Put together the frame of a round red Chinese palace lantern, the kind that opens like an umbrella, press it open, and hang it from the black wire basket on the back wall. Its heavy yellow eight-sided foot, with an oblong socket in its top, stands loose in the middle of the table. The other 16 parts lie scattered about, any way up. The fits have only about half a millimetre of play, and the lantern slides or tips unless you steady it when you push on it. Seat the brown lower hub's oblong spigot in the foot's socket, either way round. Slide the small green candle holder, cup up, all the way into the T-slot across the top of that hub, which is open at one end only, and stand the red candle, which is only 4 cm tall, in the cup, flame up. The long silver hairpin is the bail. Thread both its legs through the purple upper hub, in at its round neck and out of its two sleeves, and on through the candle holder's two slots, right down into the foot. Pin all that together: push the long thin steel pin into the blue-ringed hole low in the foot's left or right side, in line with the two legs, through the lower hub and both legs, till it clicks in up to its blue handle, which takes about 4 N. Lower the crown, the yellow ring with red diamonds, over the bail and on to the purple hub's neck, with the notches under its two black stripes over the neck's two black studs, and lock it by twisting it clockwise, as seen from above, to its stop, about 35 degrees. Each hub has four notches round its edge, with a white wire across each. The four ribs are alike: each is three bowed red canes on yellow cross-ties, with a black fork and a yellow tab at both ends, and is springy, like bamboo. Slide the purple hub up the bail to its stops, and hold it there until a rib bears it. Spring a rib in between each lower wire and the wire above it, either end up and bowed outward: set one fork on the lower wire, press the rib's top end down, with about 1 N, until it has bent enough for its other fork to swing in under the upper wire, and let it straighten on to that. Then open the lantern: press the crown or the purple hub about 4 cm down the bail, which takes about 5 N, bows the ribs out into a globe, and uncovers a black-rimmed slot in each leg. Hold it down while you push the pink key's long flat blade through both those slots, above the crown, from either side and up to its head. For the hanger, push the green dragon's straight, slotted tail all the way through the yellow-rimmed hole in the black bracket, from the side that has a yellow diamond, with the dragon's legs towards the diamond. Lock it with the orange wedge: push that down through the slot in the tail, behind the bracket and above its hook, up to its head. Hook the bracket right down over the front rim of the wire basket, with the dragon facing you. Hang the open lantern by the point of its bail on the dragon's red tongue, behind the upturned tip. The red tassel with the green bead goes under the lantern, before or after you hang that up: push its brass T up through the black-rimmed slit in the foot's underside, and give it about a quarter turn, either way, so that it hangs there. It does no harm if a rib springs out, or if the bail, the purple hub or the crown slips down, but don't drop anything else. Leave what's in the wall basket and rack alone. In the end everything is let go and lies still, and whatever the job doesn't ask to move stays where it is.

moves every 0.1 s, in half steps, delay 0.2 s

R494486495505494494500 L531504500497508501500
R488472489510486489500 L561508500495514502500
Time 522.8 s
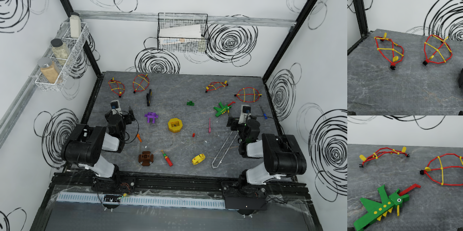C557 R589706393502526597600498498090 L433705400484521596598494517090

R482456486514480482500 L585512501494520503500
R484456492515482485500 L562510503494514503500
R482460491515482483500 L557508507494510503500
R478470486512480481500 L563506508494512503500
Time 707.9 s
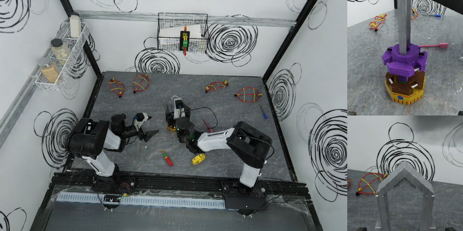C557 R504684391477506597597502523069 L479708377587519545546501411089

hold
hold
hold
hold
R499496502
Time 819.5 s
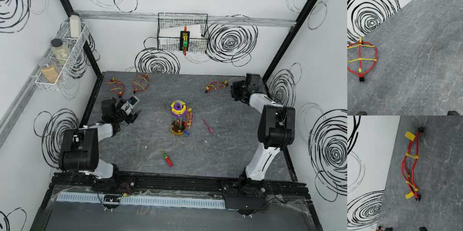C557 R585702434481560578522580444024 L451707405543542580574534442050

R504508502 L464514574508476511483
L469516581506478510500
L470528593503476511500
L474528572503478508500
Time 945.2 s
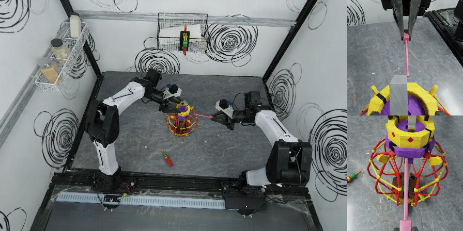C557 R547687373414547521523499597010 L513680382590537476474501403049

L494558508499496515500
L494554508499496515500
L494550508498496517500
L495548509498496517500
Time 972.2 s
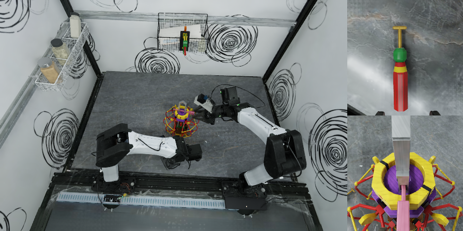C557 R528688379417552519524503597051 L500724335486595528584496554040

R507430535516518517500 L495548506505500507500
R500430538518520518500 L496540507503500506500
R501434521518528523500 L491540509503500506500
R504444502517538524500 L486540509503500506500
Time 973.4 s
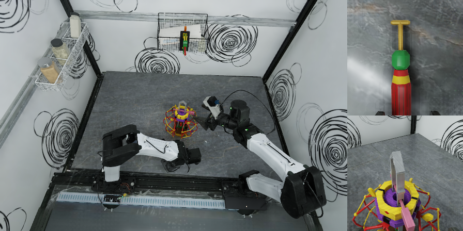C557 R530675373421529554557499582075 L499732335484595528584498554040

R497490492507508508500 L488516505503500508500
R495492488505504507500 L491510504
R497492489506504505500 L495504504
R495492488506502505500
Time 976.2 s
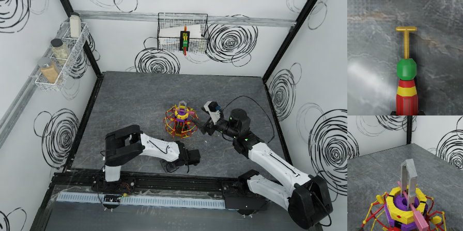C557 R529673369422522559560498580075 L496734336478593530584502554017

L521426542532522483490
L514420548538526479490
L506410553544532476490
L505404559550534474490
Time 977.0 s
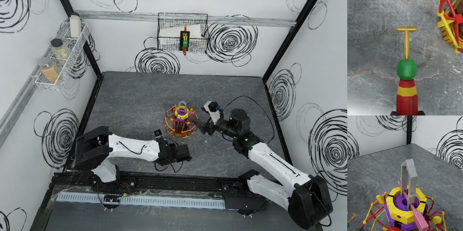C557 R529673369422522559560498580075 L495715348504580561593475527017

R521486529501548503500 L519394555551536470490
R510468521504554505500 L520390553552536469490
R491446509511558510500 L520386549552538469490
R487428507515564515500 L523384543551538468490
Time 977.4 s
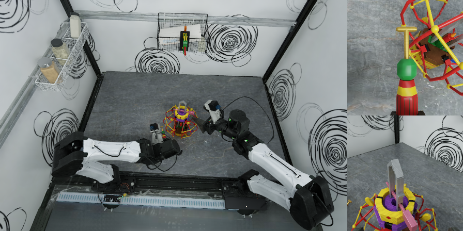C557 R529672371431522569570498571075 L492705355522565573592462506017

R475420505519568519500 L523384539549538467490
R469416507521570524500 L521386533548538464490
R483430511518562523500 L524402524541534469490
R492448516516560522500 L519396524544536467490
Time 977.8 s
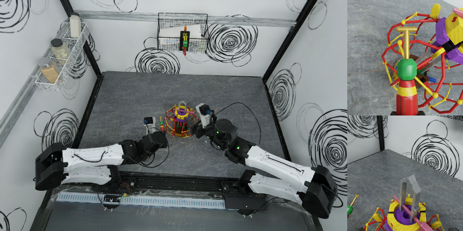C557 R519667366446516582583495556075 L490696362538547580588454486017

R491456518516558522500 L513386527550536465490
R484476521516558522500 L499376536558536462490
R482490522514556521500 L498362535563540461490
R496500529513552518500 L500356534568542461490
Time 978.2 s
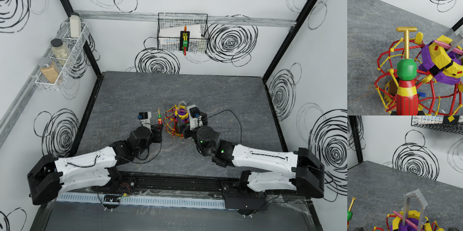C557 R513667367466510593594495535075 L486690368548532582581450471017

R501504532513546518500 L500350530573544463490
R506494523511532517500 L513368509563540470490
R508488520511526517500 L516394495550530478490
R512482520510524519500 L513416489539520486490
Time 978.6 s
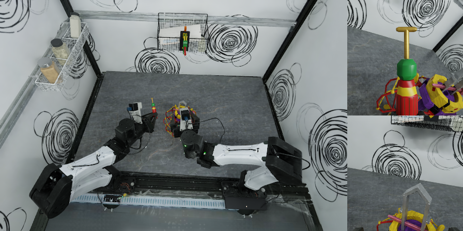C557 R512673371485506599599495515075 L480681379557511582573447457017

R513490523510526516500 L508430488531514489490
R513498523507526513500 L506444489525510491490
R513508527504526505500 L508444488524510492490
R514516530501526498500 L509444487524510492490
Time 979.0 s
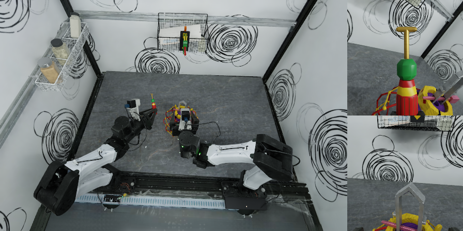C557 R513674372494502600600501506075 L481678379561504579568448449017

R510512532500528496500 L508446488522508491490
R506504532501528498500 L506444488522508491490
R503496533500528500500 L506448489521506490490
R504496531500528500500 L505456491517504493490
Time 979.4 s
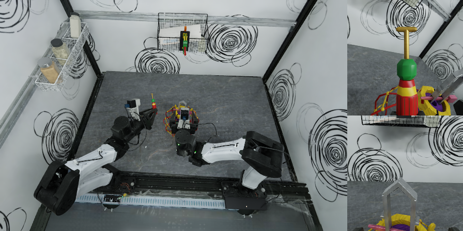C557 R514676376505501600600499495075 L482676379563501578567449446017

R505498530501526498500 L501466494514502494490
R504504527499522497500 L500478496508502497490
R503506524498520495500 L501488498
R500502522499516497500
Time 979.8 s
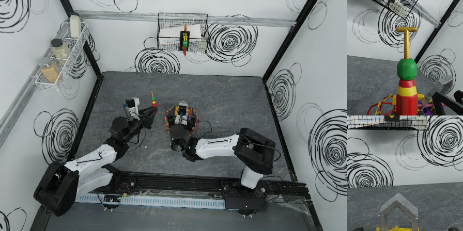C557 R514675380516501599599501484075 L483671378565494576564451441017

R495502522499514497500
R493504521499512497500
R493504517499510497500
R496504512499508497500
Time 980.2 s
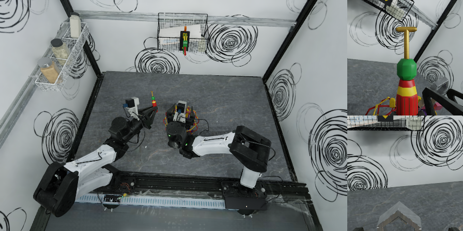C557 R514675383521500598598501479075 L483671377565493576564451441017

R498506508499506497500
R498506508499506497500
R498506508
R498506508
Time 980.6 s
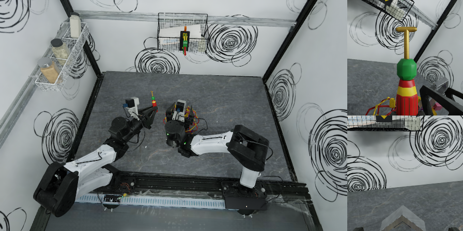C557 R514675383522500598598501478075 L483670377565493576564451441017

R499504506 L499504502
R500502504
hold
hold
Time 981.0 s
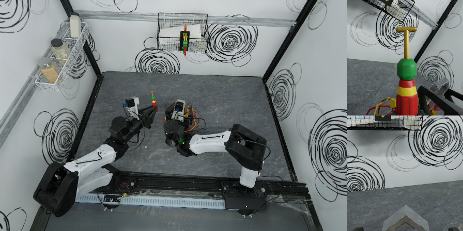C557 R514675384524500597597501476075 L482671378565494576564451441017

hold
hold
hold
hold
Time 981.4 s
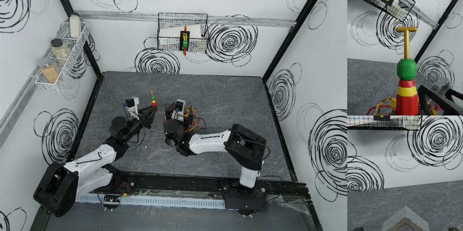C557 R514675384525500597597500475075 L482671378565494576564451441017

hold
R500500500500498500460
R500500500500500500460
R500500500500500500460
R500500500500498500464
R500500500500498500465
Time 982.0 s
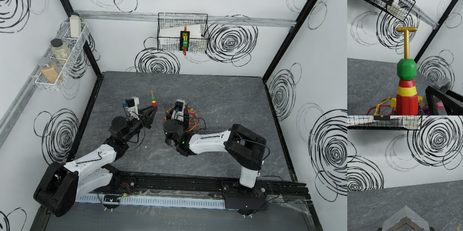C557 R514675385525500597597500475036 L482671378565494576564451441017

R500500500500500500465
R500500500500500500465
R500500500497498496490
R500502500497498494490
R498492499495498488490
R498482499492498485490
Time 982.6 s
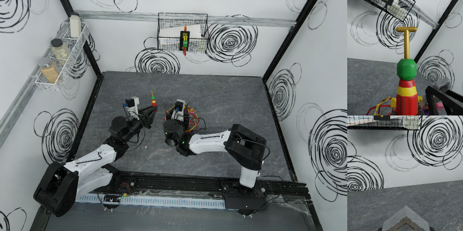C557 R514675385525500597597500475035 L483671378565494576564451441017

R489456503491484482490
R479428505491472482490
R495404506492464485490
R511378506495462493490
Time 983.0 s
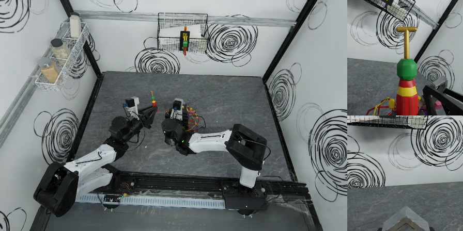C557 R511675386519504598598492482035 L483671378565494576564451441017

R521370502500468504490
R532354499506468514490
R532350494509468518490
R531354493509468518490
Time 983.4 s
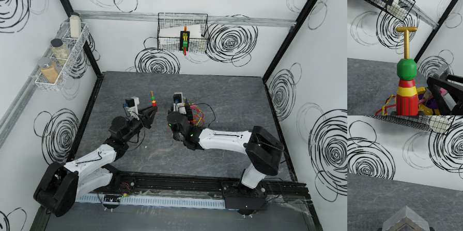C557 R514668388503512599598481500035 L483671378565494576564451441017

R535348493511470522490
R535338493515470523490
R522348493518478525490
R510356489524486528490
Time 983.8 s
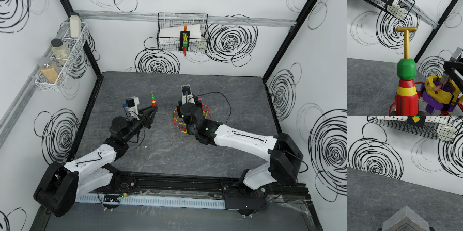C557 R519661389489520597597481515035 L483671378565494576564451441017

R513342489526484532490
R513350489526486532490
R513346489528490533490
R514346489533498533490
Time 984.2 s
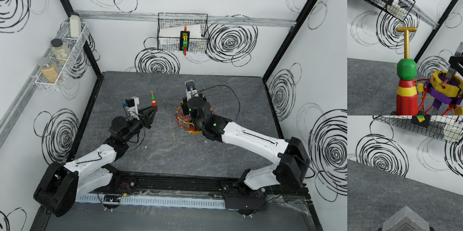C557 R520659389482526595595482523035 L483671378565494576564451441017

R510352489534498534490
R510356489534500534490
R510356489534500534490
R516354490533500533490
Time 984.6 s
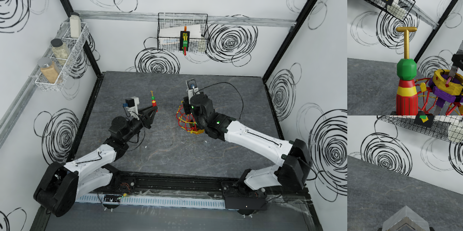C557 R521657389480526595595483525035 L483671378565494576564451441017

R527350496530494534490
R535362502524488528490
R537380506516484522490
R525410504512482515490
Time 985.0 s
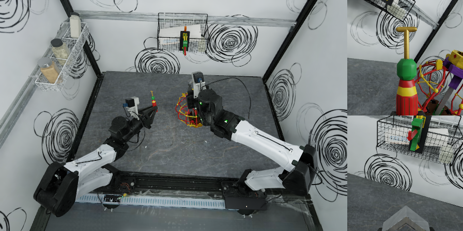C557 R525639388477514596596491525035 L483671378565494576564451441017

R516416499511478514490
R512412499510474516490
R515398501511472517490
R512398499515476519490
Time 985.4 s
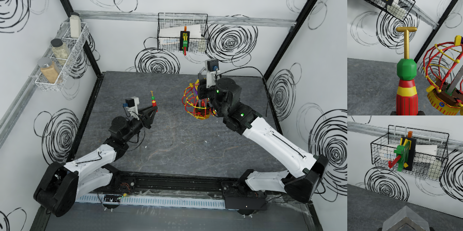C557 R532630390472514595595492530035 L483671378565494576564451441017

R511392497517476520490 L518488500510500498490
R510390494517474520490 L535476502521500499490
R515384497517472520490 L547464504530500500490
R508398502518476518490 L538454501532498499490
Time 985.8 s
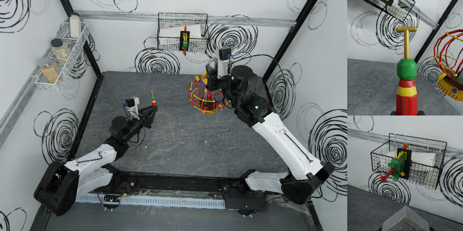C557 R538619391465513593593495536035 L484672378566493575564452440017

R505402507517474515490 L545446501535500498490
R500410513513470514490 L558450501535502498490
R502408519511468513490 L577462499533506501490
R497418514513472514490 L562468498529502501490
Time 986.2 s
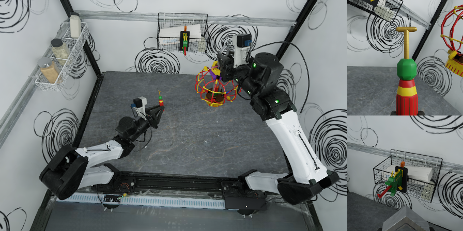C557 R546605390459508591591498541035 L493670378569487572562460433017

R500414513516474513490 L551456497534500500490
R504412513519476512490 L547446497537498499490
R508408520519476512490 L553448498538498500490
R500428518517480511490 L564462497537502503490
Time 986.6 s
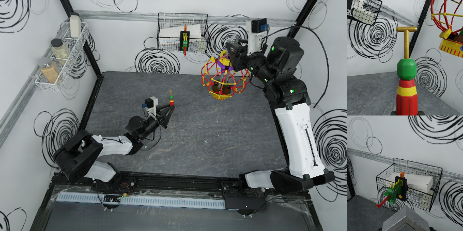C557 R551595391453506588588500547035 L504668379572480567560469426017

R490452515515484510490 L576474497534504504490
R477474513512484508490 L584482499530506507490
R474484516509486509490 L568484495526504507490
R479480518511488510490 L556482495524504506490
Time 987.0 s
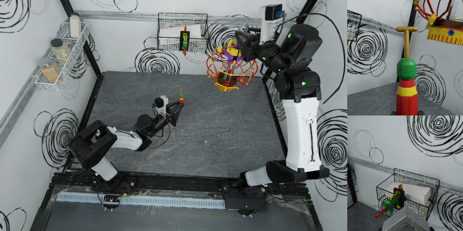C557 R555588392451503587587499549035 L516665379575473560557482420017

R481476519513492509490 L550484494522502505490
R484474519514492507490 L552488495521504504490
R489470517517494507490 L549496492516504504490
R493466510518496505490 L542496493513504505490
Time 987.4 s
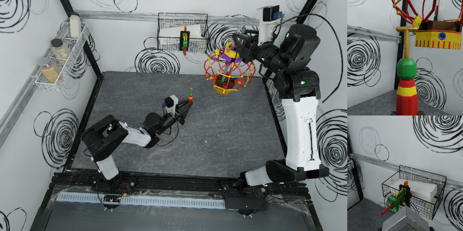C557 R553590393448505585586502552035 L524663380577468556556491418017

R497462505518500505490 L535496493512504504490
R500462500518500505490 L524496492510504503490
R501466498516502504490 L524500492507504504490
R502474496512502502490 L525502491507504504490
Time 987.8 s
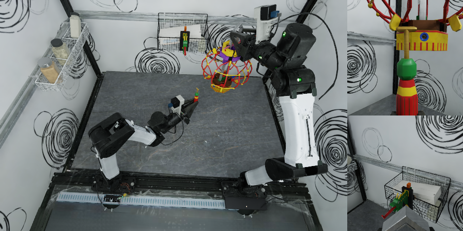C557 R552589394447502585585503553035 L528662380578466553555496417017

R503480495509502500490 L529502492505504503490
R501484494507500499490 L531504492505504503490
R501486494506500501490 L529504492505504503490
R501486494506500501490 L522502493
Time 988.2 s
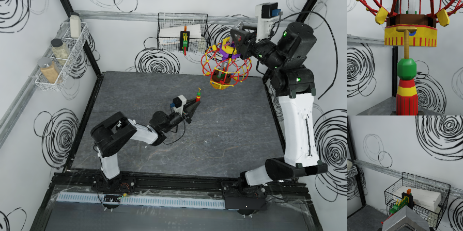C557 R551587395446499584584502554035 L531662380578466552555498416017

R501486494506500501490 L515502492
R501486494 L511502492
R501488494 L511504492
R501488494 L511504492
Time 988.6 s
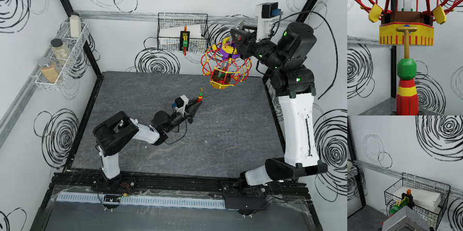C557 R551587395446499584584502554035 L532662380579465551554499416017

R501488494 L511504492
R501488494 L507502495
R501488494
R502488496
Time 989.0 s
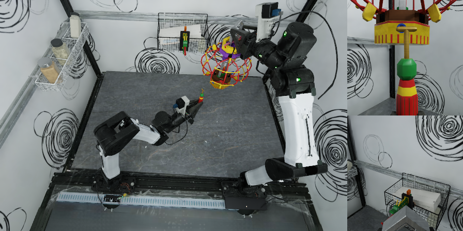C557 R551587395446499584584502554035 L533663379579465550553500415017

R502488496
R501490498
R501492498
R501490498
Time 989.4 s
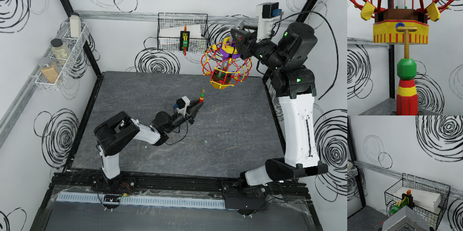C557 R552587394446498584584501554035 L534662379579465550553500415017

R500492500
R500492500
R500492500
R500492500
R500492500
R500492500
R500492500
R500492500 L500494500504500497490
R500492500 L500488500507500495490
R500492500 L509502514507500495490
R500492500 L518520527505500498490
R500492500 L532536539503498504490
R500492500 L540542541499498506490
R500492500 L545528544
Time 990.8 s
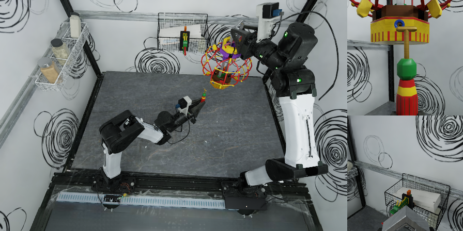C557 R552587394446498584584501554035 L538665382580464549552501415017

R500492500 L549518541
R500492500 L534512529
R500492500 L532512526
R500492500 L529512526
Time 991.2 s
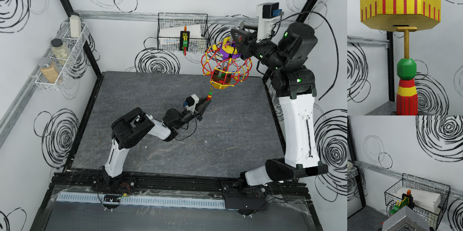C557 R552587394446499584584501554035 L545667388579463548553502415017

R500492500 L532512530
R500490500 L529516526497498505490
R500490500 L524518519496500507490
R500490500 L519516516496500507490
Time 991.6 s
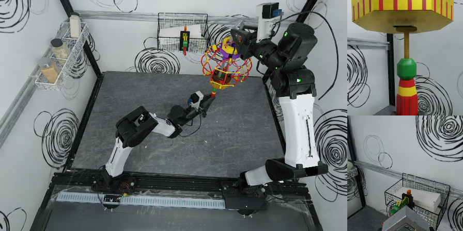C557 R552587394446499584584501554035 L550666391579462548553502415017

R500490500 L514510512497500505490
R500490500 L512506511498500504490
R500490500 L510506507
R500490500 L508508506
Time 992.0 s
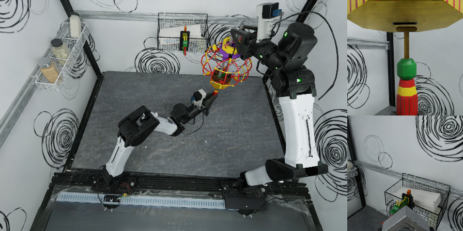C557 R552587394446499584584501554035 L552666393579462548553503415017

R500490500 L504508505
R500490500 L503504504498500504490
R500490500 L502504501
R501490498 L502502501
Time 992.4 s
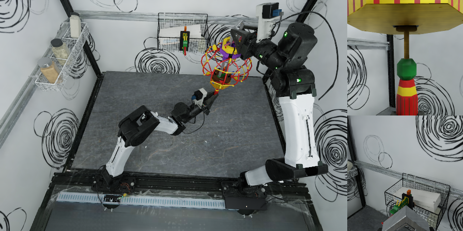C557 R552587394446499584584501554035 L552665393579463548553502415017

R501490498
R500490500
R500490500
R501490498
R501490498
R500490500
R500490500
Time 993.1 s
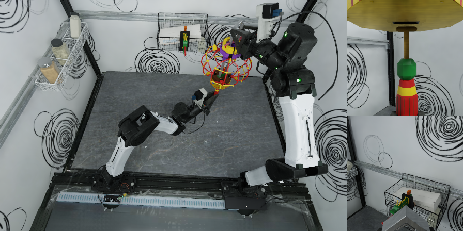C557 R552587394446499584584501554035 L553666394580464549553502415017

R500490500 L500496500
R501490498 L500494500
R500490500 L498496499
R500490500 L498496499
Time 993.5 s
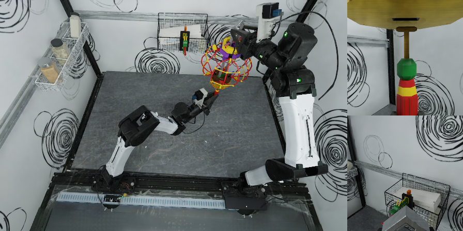C557 R552587394446498584584501554035 L553666394580464549553503415017

R501490498 L498496499
R500490500 L496496498
R500492500 L496496500
R500492500 L494494499
R500494500 L494494499
R500494500 L494492499
R500494500 L494492499
R500494500 L494490499
R499494502 L494488499
R500494500 L494486499
R500494500 L494484499
R500494500 L492480498
R500494500 L492478498
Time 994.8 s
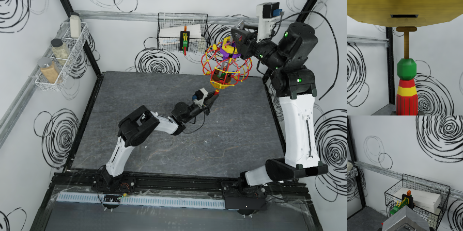C557 R552586394446498584584501554035 L553667394580465549553503415017

R500494500 L492476498
R500494500 L492476498
R500494500 L494476499
R500494500 L494476499
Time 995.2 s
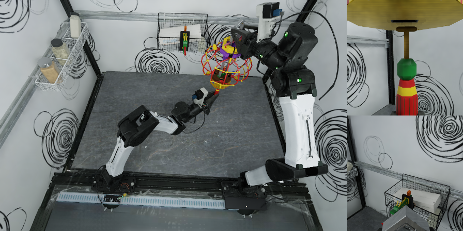C557 R552586394446498584584501554035 L553665394580465549553503415017

R500494500 L494478499
R499494502 L494478499
R500494500 L494480499
R500494500 L494478499
